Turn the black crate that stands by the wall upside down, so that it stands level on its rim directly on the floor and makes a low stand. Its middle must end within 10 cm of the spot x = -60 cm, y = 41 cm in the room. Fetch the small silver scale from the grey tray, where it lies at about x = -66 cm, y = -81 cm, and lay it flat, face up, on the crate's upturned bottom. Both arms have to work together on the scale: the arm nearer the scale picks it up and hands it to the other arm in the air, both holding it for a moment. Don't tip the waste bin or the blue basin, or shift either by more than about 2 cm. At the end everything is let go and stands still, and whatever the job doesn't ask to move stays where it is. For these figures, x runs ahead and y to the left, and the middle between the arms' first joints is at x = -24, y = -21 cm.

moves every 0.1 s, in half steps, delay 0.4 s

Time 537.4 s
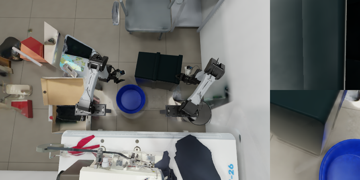C581 R475820335573567517523499403072 L595817335447575541576563484035

L502494510504502502504
L502496508
L502496506
hold
L500500502500500500504
hold
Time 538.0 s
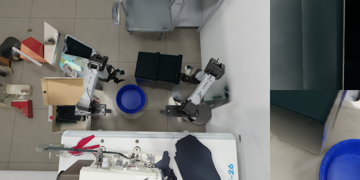C581 R475820335573567517523499403072 L595816336447574542576564484033

hold
hold
L502502500
L500504494500504498500
L496504490500508498500
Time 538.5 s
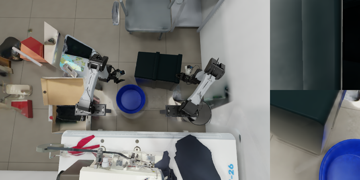C581 R475820335573567517523499403072 L595816337446572543575565485032

L492504480500510498500
L490506472496510498504
L488508466492508500500
L486510464490508500500
L486510462492508500500
L486510460490508500500
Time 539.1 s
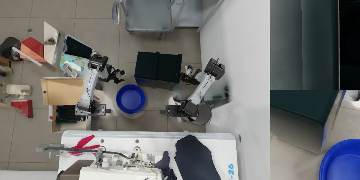C581 R475820335573567517523499403072 L595815337448571548575565485030

L488512460490508500500
L488512458490508500500
L488512456490508500500
L486514454490510500504
L494518458490504502500
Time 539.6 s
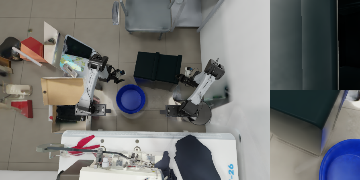C581 R475820335573567517523499403072 L593814335450571550574565483029

L502522460490500504500
L512528462490498504500
L516532460492500504500
L516536458492500506504
L512538456492502506500
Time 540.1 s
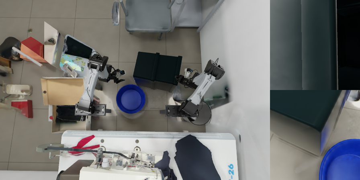C581 R475820335573567517523499403072 L592814333451570552574565481028

L504538456492502506500
L494540450490502510504
L490542450488500512500
L488540450490500510500
L488540450490500510500
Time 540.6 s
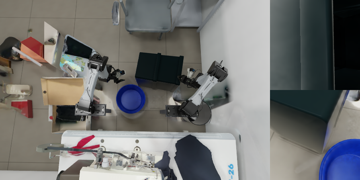C581 R475820335573567517523499403072 L599815333451569553573566483025

L488540450490502512500
L484538452490500510500
L478534454490500510500
L476532456490500508500
L474530456490500508500
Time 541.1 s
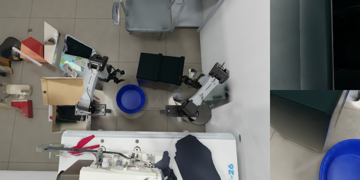C581 R475820335573567517523499403072 L602816332449568553572567483025

L474530456490500508500
L474530456490502508500
L472528458490500508500
L472526464488500506500
L472524470488500506500
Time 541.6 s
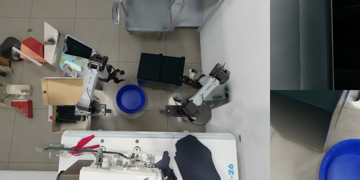C581 R475820335573567517523499403072 L603817332449568553572568483025

L472522472488498504500
L474522472488500504500
L478522474488500502500
L480522476488498502500
L480520476488498500504
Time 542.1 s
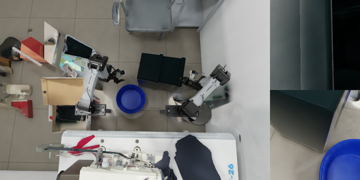C581 R475820335573567517523499403072 L604818330448566555570569483025

L482520478488498500500
L482520478488498500500
L482520478488498500500
L482520478488498500500
L482520478488498500500
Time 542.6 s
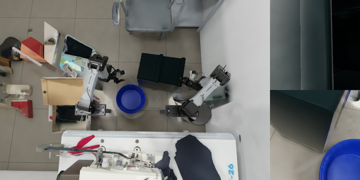C581 R475820335573567517523499403072 L604818330448565556569570483024

L482520478488498500500
L482520478488498500500
L482520478488498500500
L482520478488498500500
L482508492494498498500
L480494506502498496500
L468490506
L462488508498496496500
L458484514498494494500
L454480516498492492500
L454476520498492490500
L458474524500492488500
L468474524502496488500
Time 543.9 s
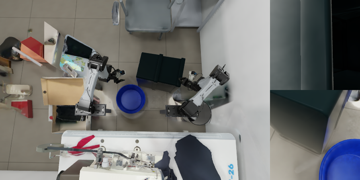C581 R475820335573567517523499403072 L601818329450565557569570481024

L478476524506500486500
L486478522508502486500
L490480522508504488500
L496484522508504490500
L500488520508504490500
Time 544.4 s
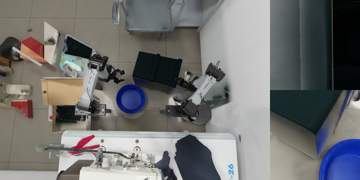C581 R475820335573567517523499403072 L591816327450567554568569477023

L502488520508504490500
L502486520508504490500
L516488522508498490500
L528490524508492492500
L532490526508492490500
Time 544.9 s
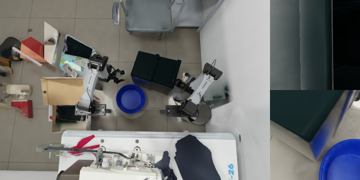C581 R475820335573567517523499403072 L586816325453568556568568474023

L536488528512492490500
L534486528512494490500
L536486528514494490500
L536486528514496492500
L536488528514494492500
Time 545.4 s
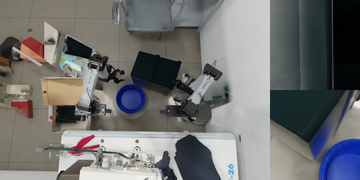C581 R475820335573567517523499403072 L586817323452568556567569473024

L538488528514496492500
L534486530514498490500
L532484528514498490500
L532486528514498490500
L532486528514498490500
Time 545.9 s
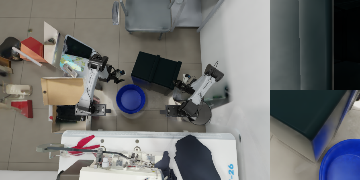C581 R475820335573567517523499403072 L588818323450568554566570474023

L530484528514498490500
L530484528514498488500
L530486526514498490500
L528486526512498490500
L526486526512498490500
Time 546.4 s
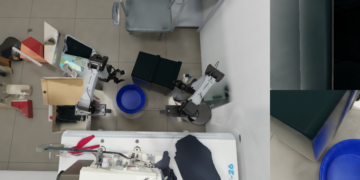C581 R475820335573567517523499403072 L588818323449567554566571474023

L522486526510498492500
L520486524510500492500
L518486524508500492500
L516488522506500494500
L514490516504500496500
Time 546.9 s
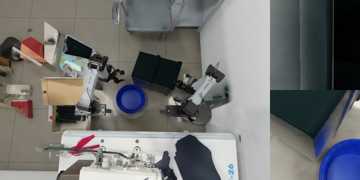C581 R475820335573567517523499403072 L589818323449567555567570475023

L512490516
L508492514
L504492508
L496494502
L492494500500500506504
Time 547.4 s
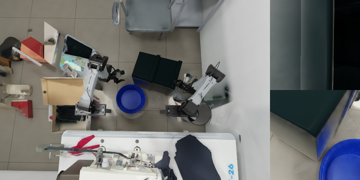C581 R475820335573567517523499403072 L590817324451567556569569477023

L490496498
L492496498
L492496498
L492496498
L492496498
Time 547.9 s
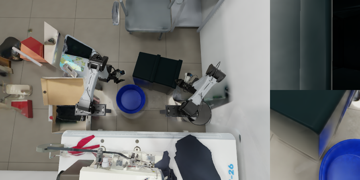C581 R475820335573567517523499403072 L592817326453568557571567478023

L492496498
L492496500
L492496500
L494496498
L494498498
L494498498
L494500498
L502504502500498500500
L508508508500496498500
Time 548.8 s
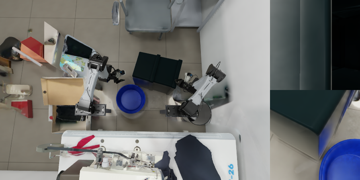C581 R475820335573567517523499403072 L592817326453567557570568478022

L510510510502496496500
L512512510502494494500
L514514508500494494504
L512516506500494494500
L512516504500494494500
L514518504500494494500
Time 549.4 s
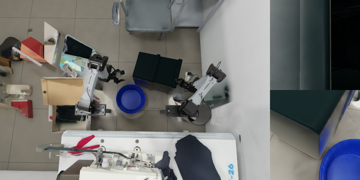C581 R475820335573567517523499403072 L593816327451566557569569479021

L510518504500494494500
L506516500500496494500
L502516498498496494500
L502516496498496494500
L502516496498496494500
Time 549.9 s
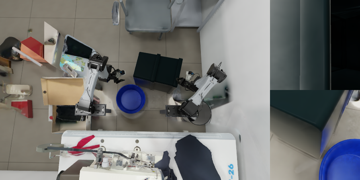C581 R475820335573567517523499403072 L595817329450566556569569481021

L502516494498498494500
L500514494498498494500
L500514492498498494500
L500514492498498494500
L500514492498498494500
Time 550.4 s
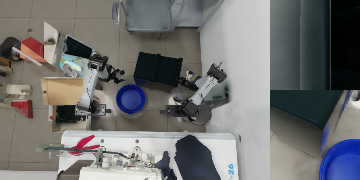C581 R475820335573567517523499403072 L596817330449565556570570482021

L500514492498498494500
L500514492
L500514492
L500512492
L500512492
L500512492
L500512492
L500510494
L500510494
L500510494
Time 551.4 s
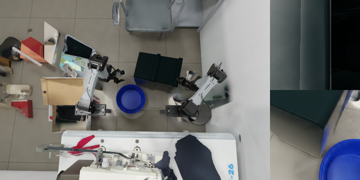C581 R475820335573567517523499403072 L596817330450565557570569483021

L500510494
L498508494
L498508496
L498508496
L498508496
L498508494
L498508496
L498508496
L498508496
L498508494
L498508494
L498508494496500498540
L498508494496500498540
L486500490492504510536
L478496486490508518515
L476492486492508520507
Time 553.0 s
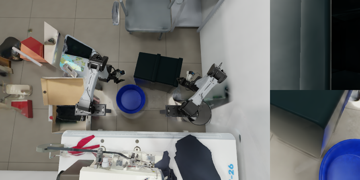C581 R475820335573567517523499403072 L596817330450565557570569483021

L478492486492508520500
L484494492494506516500
L490494496498506512500
L516484482500504506500
L538474466
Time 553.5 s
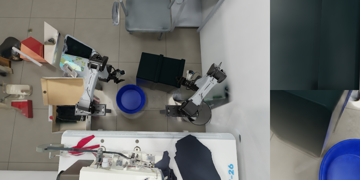C581 R475820335573567517523499403072 L598819330454569556576563486073

L546464462496510500495
L562454480496518488495
L558452502492526482490
L548460506484532484492
R508508498 L534468502476540492490
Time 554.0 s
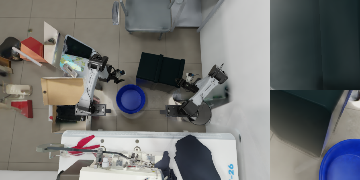C581 R475820335573567517523499403072 L596818323448567553567570476073

R518516496502498498500 L530474500472544494492
R524524494 L526478502470544492490
R528532488 L528478506470546492491
R530532488496496498500 L528480506468548490490
R530530496 L530480508468548490492
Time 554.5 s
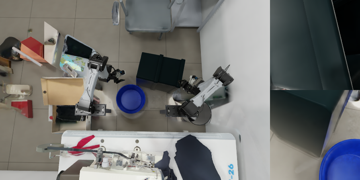C581 R475820335573566518523500403072 L600812319460574554564565458058

R528530494498494498500 L530482508470548488490
R528532494 L532482508472550486491
R530532494498496498500 L532482508472550486490
R530532494 L530482508472550486492
R528530494498494498500 L532482510472550486490
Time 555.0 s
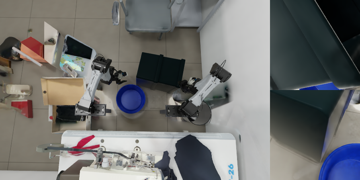C581 R479824333574564519524501403072 L597810317470584546551555434043

R528530494498494498500 L528484506472552486492
R528530494498494498500 L528486506472552484490
R528530494 L526488506472550484493
R528530494 L526492508474550482491
R528528496500494498500 L530492514478548482493
